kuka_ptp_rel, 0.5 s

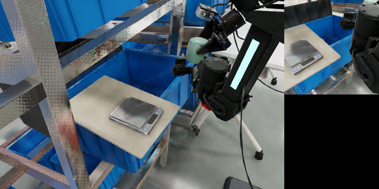R joints 30 89 59 -14 1 2, 377 -33 278, 64 34 -69, -46 89 0, 67. L joints -22 123 39 87 38 174, 378 -26 251, 49 -87 6, -87 -49 5, 83. Camera 210 635 610, 38 -68 -62, -87 -49 0

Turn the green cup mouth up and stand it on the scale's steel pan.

R: PTP_REL {A1 0.00, A2 0.00, A3 0.00, A4 0.08, A5 -0.01, A6 0.00}
R: GRIP(59.8)
L: PTP_REL {A1 -0.19, A2 0.14, A3 0.37, A4 -0.32, A5 -0.10, A6 -0.07}
L: GRIP(65.0)
